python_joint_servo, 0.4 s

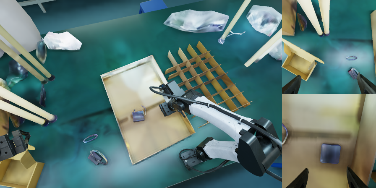R joints 15 80 47 -41 3 7, 269 -243 72, 28 3 -96, 14 -99 1, 65. L joints 13 77 99 -84 7 11, 277 352 321, 49 -1 -87, 0 -100 1, 92. Camera 68 -15 819, 39 -15 -91, -36 -93 0
right.servo_j([0.265, 1.393, 0.816, -0.722, 0.049, 0.126])
right.gripper.move(0.065)
left.servo_j([0.219, 1.347, 1.730, -1.463, 0.127, 0.194])
left.gripper.move(0.092)

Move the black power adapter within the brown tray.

right.servo_j([0.381, 1.491, 0.913, -0.671, -0.161, -0.384])
right.gripper.move(0.074)
